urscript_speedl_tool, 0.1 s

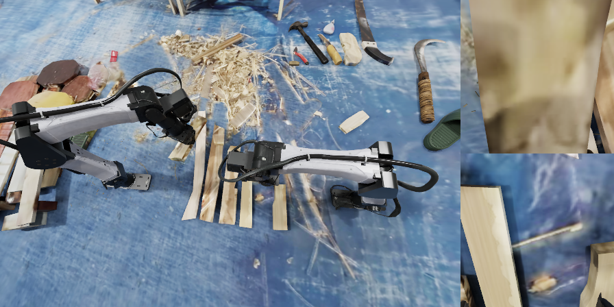R 85 621 116, 8 100 0, 99 -8 -13, 83. L -200 587 268, 15 99 0, 88 -13 -45, 54. Camera 716, -4 94 33, 100 4 0

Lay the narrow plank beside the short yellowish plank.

speedl(in_tool([0.063, 0.077, -0.008, 0.00, 0.01, 0.16]), a=5) # right
rq_move(25) # right
speedl(in_tool([-0.031, 0.091, 0.011, -0.05, 0.02, -0.17]), a=5) # left
rq_move(217) # left
